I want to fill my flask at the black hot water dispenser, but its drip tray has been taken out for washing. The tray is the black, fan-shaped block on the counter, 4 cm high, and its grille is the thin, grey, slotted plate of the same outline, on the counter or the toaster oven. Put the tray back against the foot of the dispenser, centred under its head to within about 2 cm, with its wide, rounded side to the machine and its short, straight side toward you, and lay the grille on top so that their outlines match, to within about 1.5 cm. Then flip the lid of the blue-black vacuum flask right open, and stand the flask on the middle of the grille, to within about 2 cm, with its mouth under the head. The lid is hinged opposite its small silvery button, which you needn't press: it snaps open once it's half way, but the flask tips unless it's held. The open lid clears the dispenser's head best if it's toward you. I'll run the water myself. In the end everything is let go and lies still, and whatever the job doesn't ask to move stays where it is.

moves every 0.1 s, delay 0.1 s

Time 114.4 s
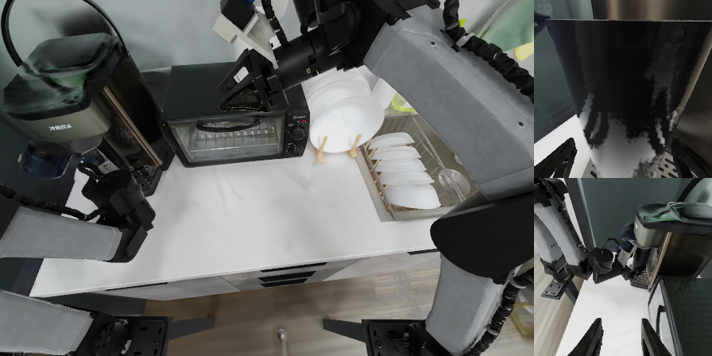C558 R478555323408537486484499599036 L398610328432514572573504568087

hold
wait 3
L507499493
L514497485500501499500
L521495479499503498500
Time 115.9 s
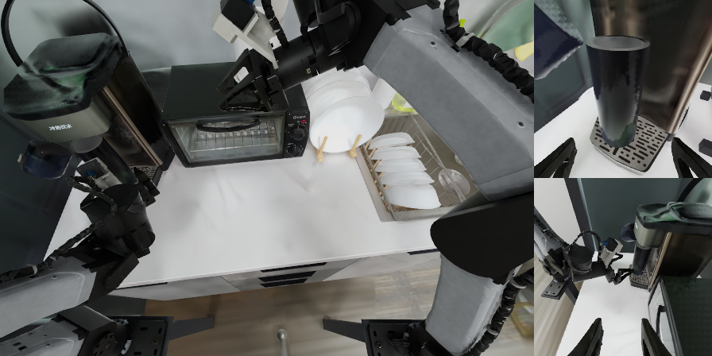C558 R478555323408537486484499599036 L410604316441520578580502560087

L510487487495503499500
L507489492496501499500
L503493496
L499498499
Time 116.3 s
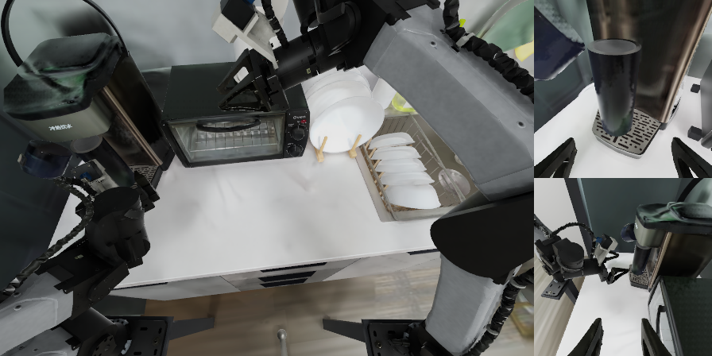C558 R478555323408537486484499599036 L413602312445524580582503556087

L500496500
L500493501
L501492502
L501491502
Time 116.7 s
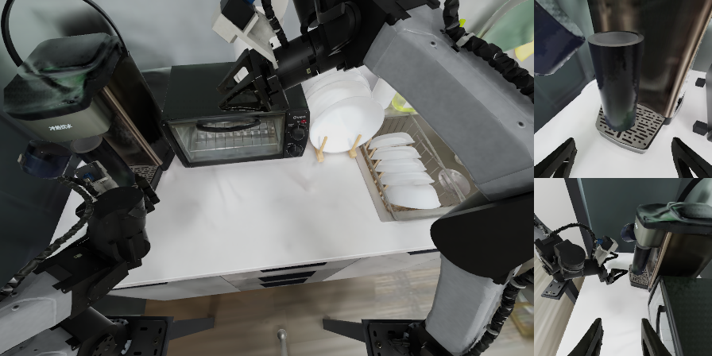C558 R478555323408537486484499599036 L413603312444526578582506557087

L501493502
L501495501
L500497500
hold
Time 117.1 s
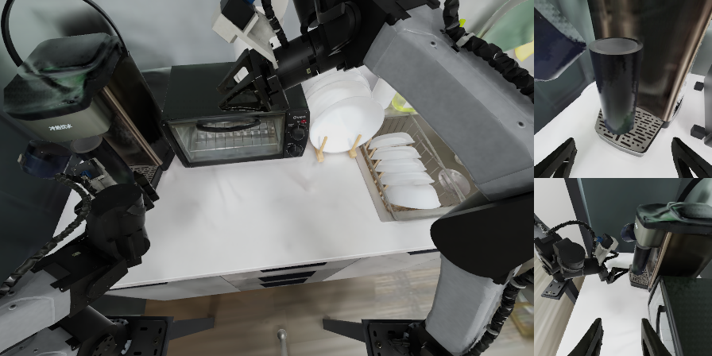C558 R478555323408537486484499599036 L413601312443525579582505557087

hold
hold
hold
hold
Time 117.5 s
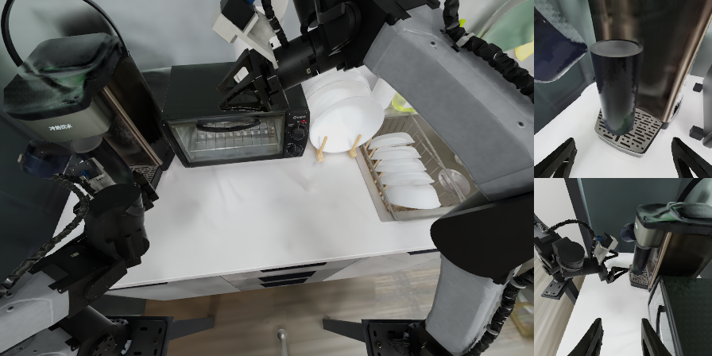C558 R478555323408537486484499599036 L413601312444525579582504557087

hold
hold
hold
hold
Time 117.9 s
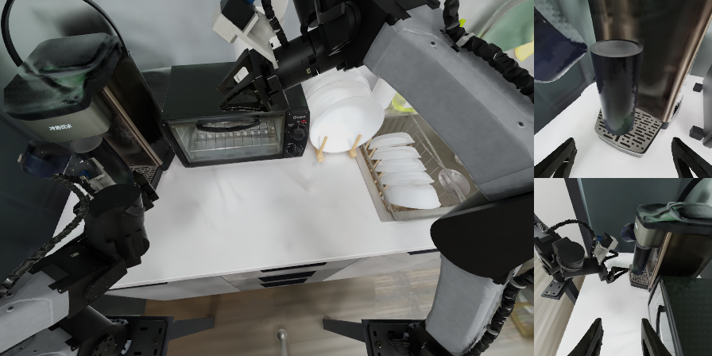C558 R478555323408537486484499599036 L413601312444525579582504557087

hold
hold
hold
hold
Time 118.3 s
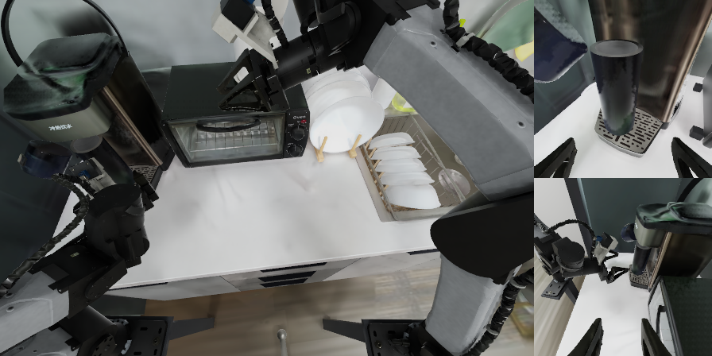C558 R478555323408537486484499599036 L413601312444525579582504557087

hold
hold
hold
hold
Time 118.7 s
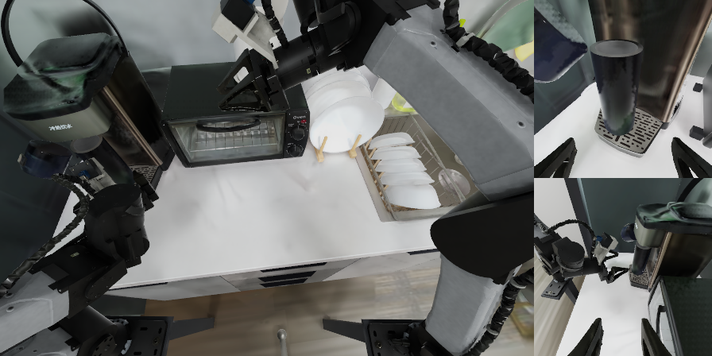C558 R478555323408537486484499599036 L413601312444525579582504557087

done
